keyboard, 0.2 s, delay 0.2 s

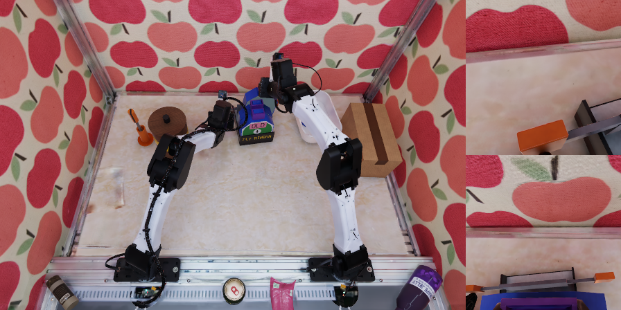R 132 752 746, -22 61 76, 97 21 11, 45. L -28 907 746, 10 50 86, 99 0 -11, 0. Camera 963, 1 86 51, 100 -1 0

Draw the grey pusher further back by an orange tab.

R> d1 x45
